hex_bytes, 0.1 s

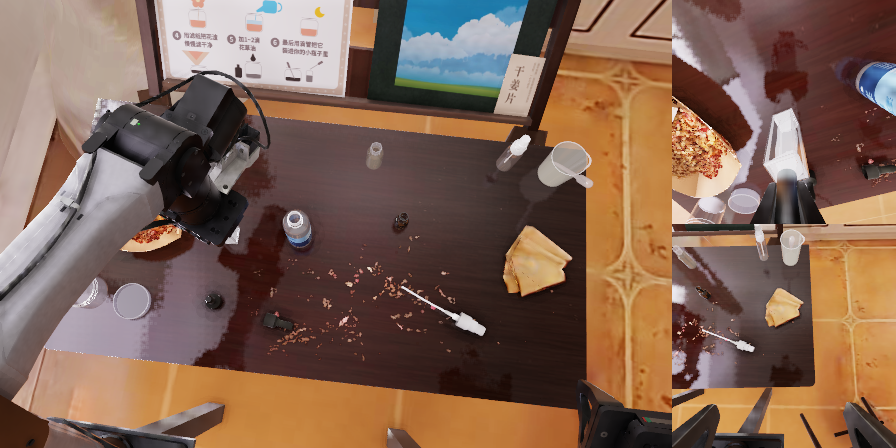R 279 501 -39, 6 83 56, 99 1 -13, 92. L -162 659 171, -1 100 -1, 87 0 -49, 14. Camera 760, 0 97 25, 100 0 0

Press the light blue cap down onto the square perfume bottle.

8008008008008008000007FF800829800800800ECE
